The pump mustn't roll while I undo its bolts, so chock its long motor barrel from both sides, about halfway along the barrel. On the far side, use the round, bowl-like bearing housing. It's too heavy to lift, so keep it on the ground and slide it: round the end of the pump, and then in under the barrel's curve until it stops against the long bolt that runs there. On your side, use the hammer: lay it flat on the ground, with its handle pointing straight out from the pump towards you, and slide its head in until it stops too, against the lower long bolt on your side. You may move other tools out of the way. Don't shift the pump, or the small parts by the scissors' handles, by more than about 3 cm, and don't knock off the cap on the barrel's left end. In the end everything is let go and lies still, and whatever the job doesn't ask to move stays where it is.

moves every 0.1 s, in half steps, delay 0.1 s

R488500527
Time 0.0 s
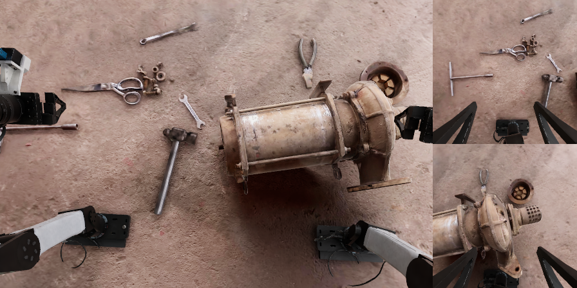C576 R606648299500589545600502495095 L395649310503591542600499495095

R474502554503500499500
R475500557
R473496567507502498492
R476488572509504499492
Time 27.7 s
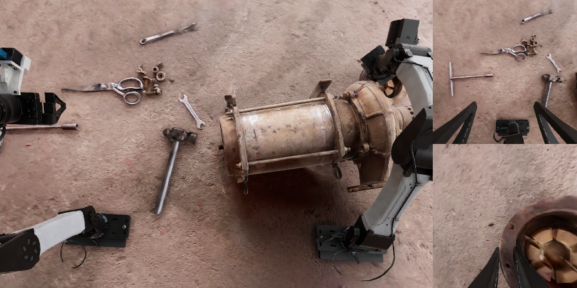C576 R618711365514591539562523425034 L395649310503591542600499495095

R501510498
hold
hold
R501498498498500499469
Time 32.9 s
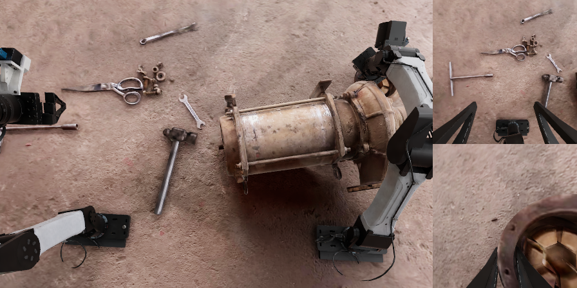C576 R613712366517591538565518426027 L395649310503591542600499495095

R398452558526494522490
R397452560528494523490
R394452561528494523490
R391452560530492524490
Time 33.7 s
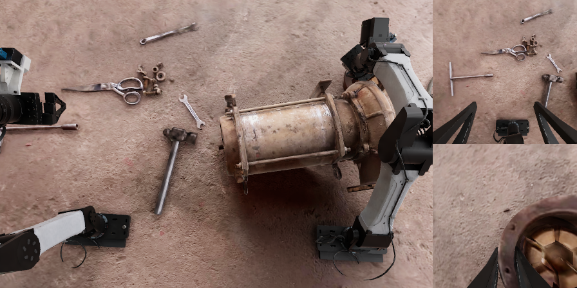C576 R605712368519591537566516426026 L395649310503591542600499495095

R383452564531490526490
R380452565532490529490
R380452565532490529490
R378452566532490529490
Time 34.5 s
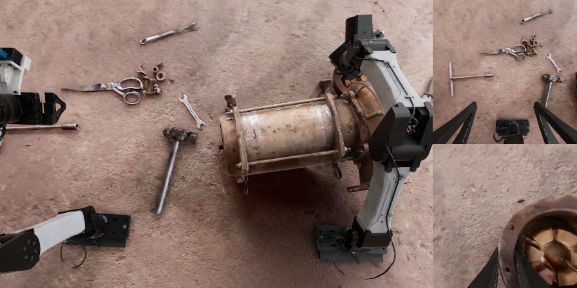C576 R596711370520591538566516427026 L395649310503591542600499495095

R369462550525488530490
R368464545523486530490
R366462545524484532490
R365462544524484532490
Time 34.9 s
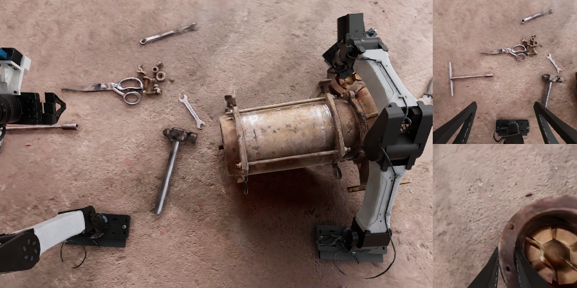C576 R591711370519591538567516428025 L395649310503591542600499495095

R363462543524482532490
R363460543526482533490
R358460544526480533490
R358460544526480535490
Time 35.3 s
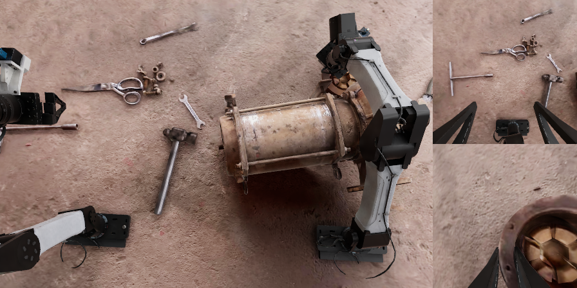C576 R586710371519590539570515430025 L395649310503591542600499495095

R367460543526482535490
R375460544526484535490
R382460544525486537490
R405470538522490534490
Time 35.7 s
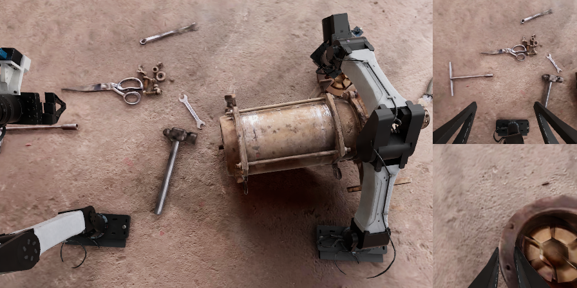C576 R583710371518590539572515432025 L395649310503591542600499495095

R420480532519492530490
R430486530516494527490
R430488530516494527490
R437492526514496526490
R442496524512496526490
R447500521511496523490
R453504519509498522490
R456506516507498522490
R461510513506498519490
R464512512504500518490
R465514513504500518490
R465514513504500518490
R465512513504500518490
R464514512504500518490
R465512513504500518490
R464512512504500518490
R465512513504500518490
R466514511504500518490
R465514513504500518490
R465514513504500518490
R464514512504500518490
R465514513504500518490
R466514511504500518490
R464512512504500518490
R452488521512496519490
R440462531519492518490
R420448539525488524490
R399434548531486531490
R402434547531486531490
R404434548531486531490
R404436548531486531490
R404436548531486531490
R404436548531486531490
R404436548531486531490
R402434547531486531490
R402434547531486531490
R412450536523482519490
R420464526514480509490
R407464526513474505490
R397462524514470503490
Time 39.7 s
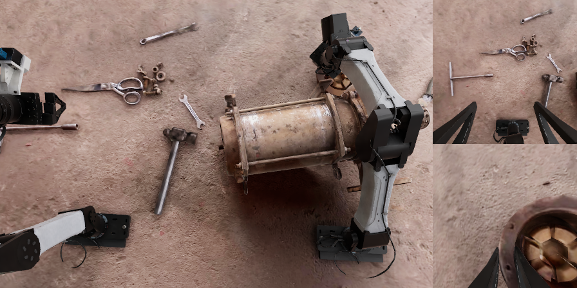C576 R582710371519591538574512434024 L395649310503591542600499495095

R389462525516466504490
R382462525517466506490
R380460526518466509490
R377460527519466511490
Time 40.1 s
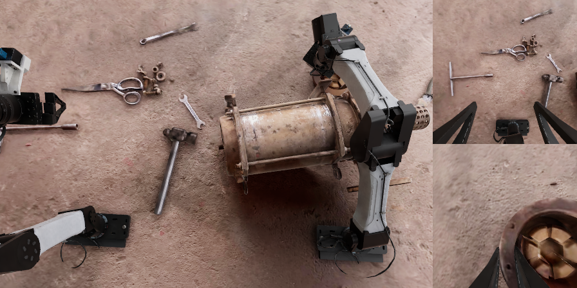C576 R577710370521590538580506441023 L395649310503591542600499495095

R376458529520466514490
R372458530520464516490
R369456531521464518490
R365456531522462521490
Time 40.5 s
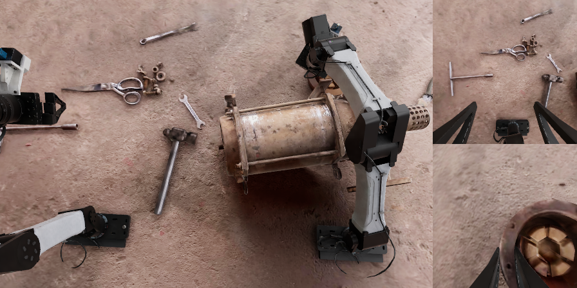C576 R572710369522590538586501450023 L395649310503591542600499495095

R364456529522460521490
R362456528522460521490
R359460523520458520490
R359462519518456520490
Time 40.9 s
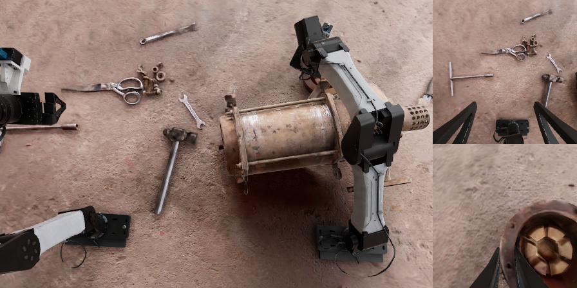C576 R567710369520590540590499456023 L395649310503591542600499495095

R362466511516458521490
R364470503512458519490
R367472498512460519490
R368474494510460521490
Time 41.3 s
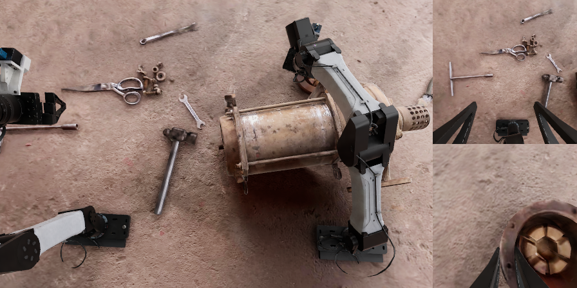C576 R561710368517590541594497466023 L395649310503591542600499495095

R367474492510460521490
R366472489510460521490
R364474486509460522490
R361474485509458522490
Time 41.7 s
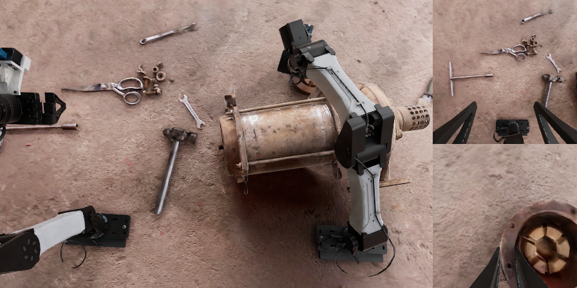C576 R556709367516590542596496472023 L395649310503591542600499495095

R362476481509458522490
R500500500500500500490
R500500500500500500490
R496500500
R494500500
R469484503506494507490
R444466507510490512490
R430456511513486517490
R417446512516484521490
R407444510518480521490
R397444509519478524490
R393444508518476526490
R387442505518474526490
R382442503518472526490
R376442501518472526490
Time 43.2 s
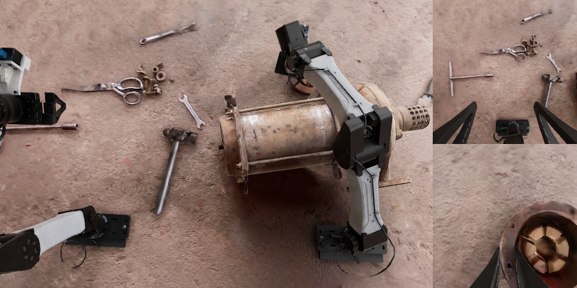C576 R555709366515590542597495474023 L395649310503591542600499495095

R374442501518470528490
R378442502519472528490
R383442504519474528490
R392442505518476528490
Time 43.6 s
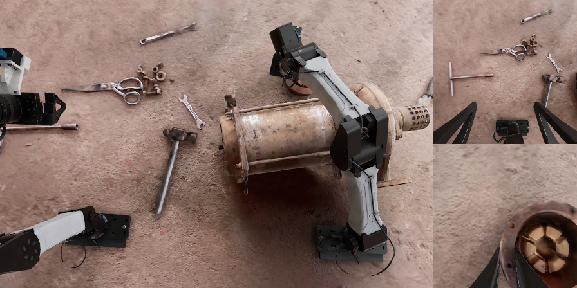C576 R550709365513590542598496479023 L395649310503591542600499495095

R392442505518476528490
R389442502518476528490
R383444500516474527490
R376444495516472527490
R369448490513472528490
R371452487511472528490
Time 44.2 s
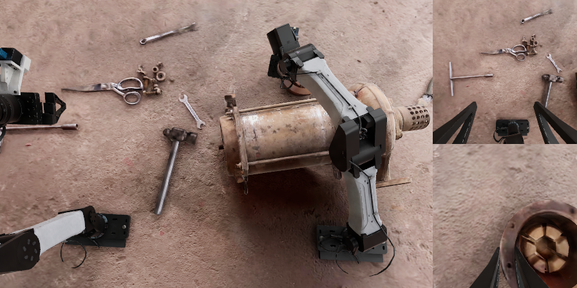C576 R547709364512590542598496482023 L395649310503591542600499495095

R377456482509474527490
R384458481506476525490
R390464475504478525490
R394468470500480523490
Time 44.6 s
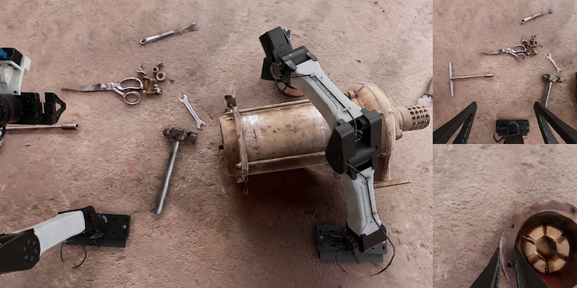C576 R542709362509590542599497485023 L395649310503591542600499495095

R399472463496480522490
R400478455492482523490
R401486444486482520490
R403492434482484519490
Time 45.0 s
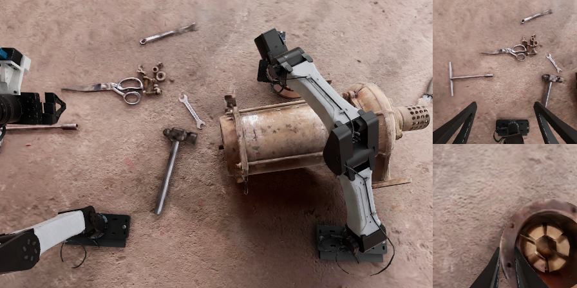C576 R538709359507591540599497488023 L395649310503591542600499495095

R409498424477484517490
R417504414471486515490
R428508407468490512490
R436510402464494510490
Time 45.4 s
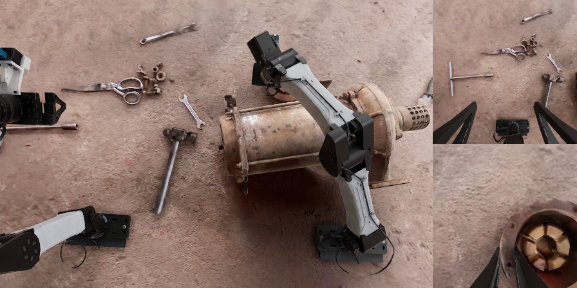C576 R533709356506593537599498489023 L395649310503591542600499495095

R444510396461496507490
R451512390457498506490
R461510398461498507490
R468508407464498506490
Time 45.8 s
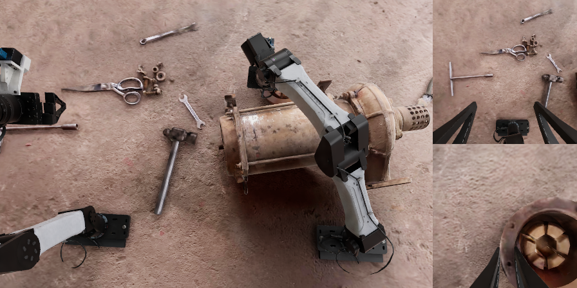C576 R530709352506594532599498489023 L395649310503591542600499495095

R475506433475496504490
R480506450482496504490
R483504464486496503490
R484504473490496503490
R486502480492496504490
R487502484495496502490
R489502490495496502490
R491502495497494501490
R491500501499494502490
R492500505504494501490
R493500508
R493500508
R493500508
R493500508
R493500508
R493500508
R493500508
R493500508
R492500505
R493500506
R493500506
R493500506
R493500506
R493500506
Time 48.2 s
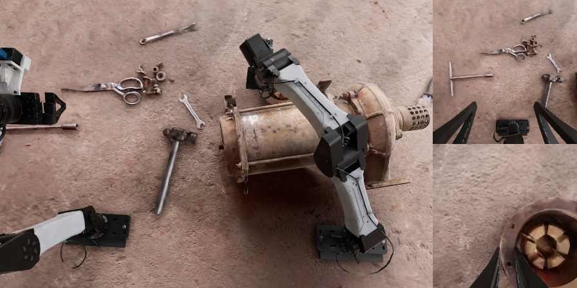C576 R530709352506595532599498490023 L395649310503591542600499495095

R481498487496496505490
R470494466491496507490
R463494456488496510490
R455492447485494512490
R453494438480494514490
R447494429476494514490
R441496423473494516490
R436496415470496517490
R430496406468496518490
R425496398463496520490
R423494391460496522490
R421494386458498521490
R427494386458502521490
R433494386459506519490
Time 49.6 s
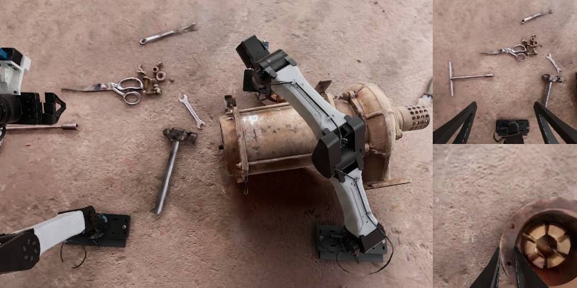C576 R526709348503596528600499493022 L395649310503591542600499495095

R441494387457508518490
R448494387457512518490
R454494387456514516490
R457496384457516514490
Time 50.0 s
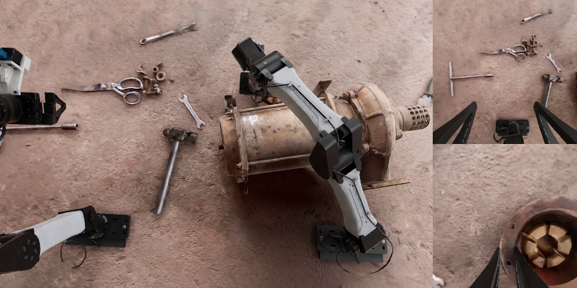C576 R524709346501596526600500494023 L395649310503591542600499495095

R473498375452518508490
R488500370450522503490
R511502366449524494490
R534506361446526484490
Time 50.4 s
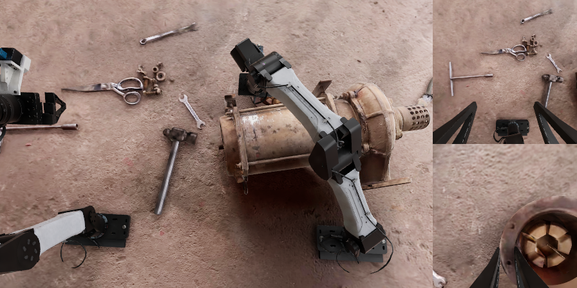C576 R523709346501597526600500494023 L395649310503591542600499495095

R537506360446526484490
R537504360448526485490
R540504357449526483490
R541506360447526483490
R542506356446528484490
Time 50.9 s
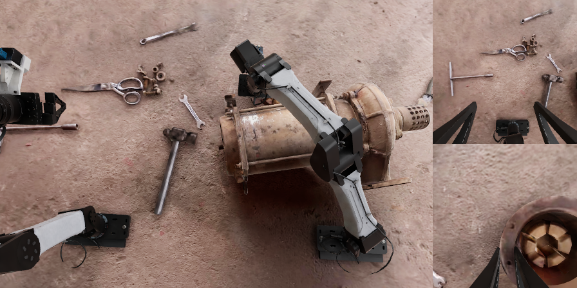C576 R523709345501596527600500494023 L395649310503591542600499495095

R542506358444528484490
R542504358444528484490
R543504360444528484490
R543504360444528484490
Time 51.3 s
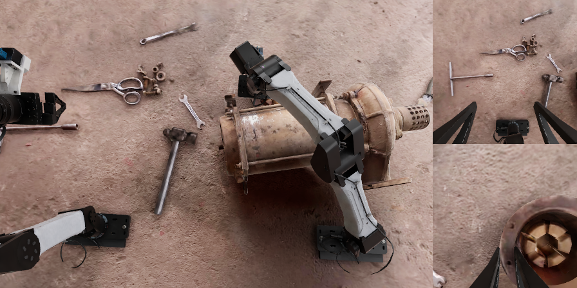C576 R523709345501596528600500495023 L395649310503591542600499495095

R543506360444528484490
R543506360444528484490
R543506360444528484490
R543506360444528484490
R543506360444528484490
R543506360444528484490
R543506360444528484490
R543506360444528484490
R543506360444528484490
R500500500500500500490
hold
R500500494
R500500494
R500500494
R512504473488508498490
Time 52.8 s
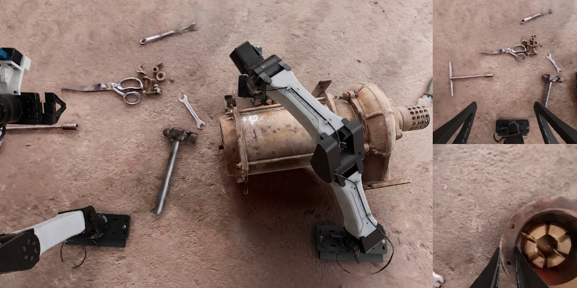C576 R523709345501596527600500496023 L395649310503591542600499495095

R525508454479512492490
R535510434470516489490
R545512412461518486490
R554512394453522483490
R562512378446524478490
R562512378446524478490
R561512380446524478490
R561512380446524478490
R561512380446524478490
R561512380446524478490
R561512380446524478490
R561512380446524478490
R561512380446524478490
R561510380446524478490
R561512380446524478490
R561512380446524478490
R561510380446524478490
R563512380446524478490
R561512380446524478490
R561512380446524478490
R561512380446524478490
R561512380446524478490
R561510380446524478490
R563512380446524478490
R561512380446524478490
R548510394452524487490
R534508406456524492490
R525506415459524496490
R518504423462524499490
R518504423462524499490
R515504431468522501490
R512504438470520502490
R508504443473520503490
